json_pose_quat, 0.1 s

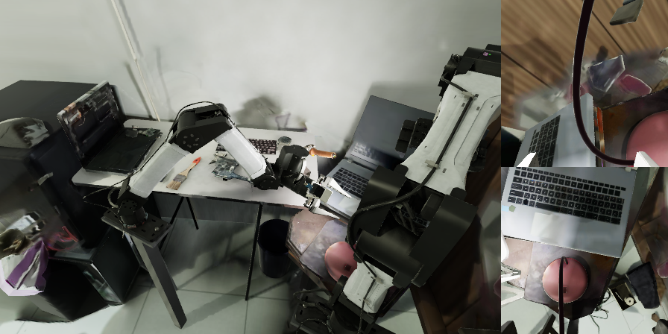R 273 -360 312, 47 -3 -88, -3 -100 1, 95. L 273 -223 94, -4 -98 -19, -73 16 -66, 65. Camera -290 -236 663, 67 36 -65, 47 -88 0
{"right": {"position": [0.273, -0.360, 0.312], "rotation": [0.011, 0.970, -0.012, 0.241], "gripper": 0.095}, "left": {"position": [0.273, -0.223, 0.094], "rotation": [0.267, 0.300, -0.712, 0.576], "gripper": 0.065}}

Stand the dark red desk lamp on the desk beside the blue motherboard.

{"left": {"position": [0.277, -0.257, 0.094], "rotation": [0.262, 0.302, -0.710, 0.580], "gripper": 0.066}}
